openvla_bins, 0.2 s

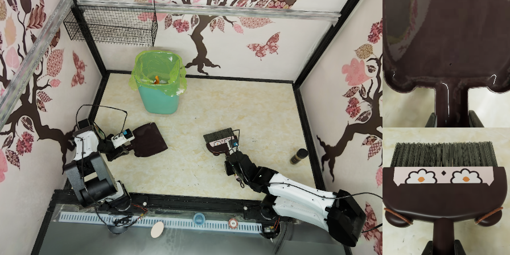R 170 133 970, -24 -27 93, 95 -26 17, 21. L -302 101 981, 44 20 87, 47 78 -42, 29. Camera 983, 2 -51 -86

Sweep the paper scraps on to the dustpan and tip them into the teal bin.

128 128 128 128 128 128 0 128 128 128 128 128 128 0
